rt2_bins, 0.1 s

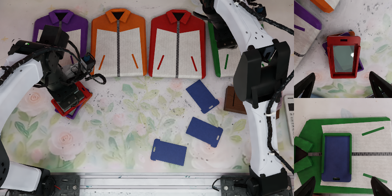R 468 -260 77, 5 -50 -87, -100 -5 -3, 90. L 272 249 84, 0 0 -100, -76 -65 -1, 90. Camera 1 -2 872, 30 1 -95, 0 -100 -1

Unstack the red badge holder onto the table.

0 128 128 128 128 128 127 3 128 128 128 128 128 128 3
